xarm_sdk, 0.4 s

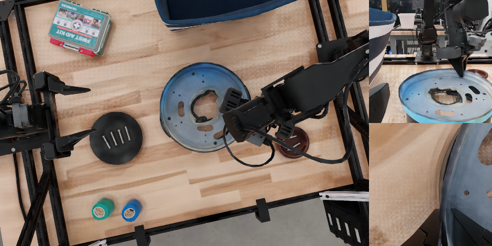R -111 -138 75, -14 17 -97, 57 82 6, 6. L -22 219 207, -4 -100 3, -100 4 1, 80. Camera -112 29 701, 4 -1 -100, -21 -98 0
right.set_servo_cartesian([-111.5, -138.1, 75.2, 176.4, -12.4, 145.6])
right.set_gripper_position(66)
left.set_servo_cartesian([-21.9, 218.9, 206.8, 24.3, -88.4, 63.5])
left.set_gripper_position(850)

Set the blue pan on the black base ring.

right.set_servo_cartesian([-111.5, -137.7, 70.2, 176.3, -12.1, 145.5])
right.set_gripper_position(0)
